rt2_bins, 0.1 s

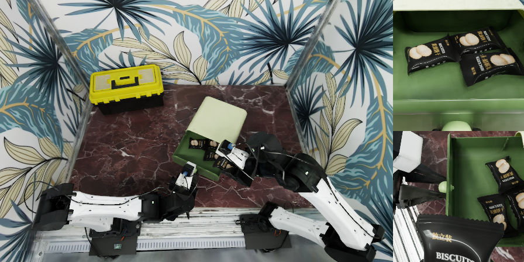R 139 -125 304, 31 60 -74, 89 -45 0, 38. L 161 -11 186, 83 -43 -35, -46 -89 0, 23. Camera -111 -10 962, 50 -2 -86, -3 -100 1

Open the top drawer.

0 128 128 128 128 128 128 155 126 129 128 128 128 128 208
